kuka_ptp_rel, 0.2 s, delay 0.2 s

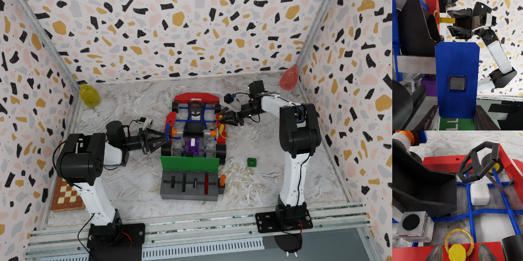R joints 4 122 83 -33 -60 -66, 429 -129 81, 11 87 -47, 99 -14 -3, 38. L joints -3 112 36 58 80 -76, 325 118 114, 11 -99 -4, 4 -4 100, 36. Camera -157 17 910, 54 -3 -84, -8 -100 -2

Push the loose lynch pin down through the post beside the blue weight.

R: PTP_REL {A1 -0.05, A2 0.08, A3 0.21, A4 -0.16, A5 -0.02, A6 -0.06}
R: GRIP(37.7)
L: GRIP(24.8)
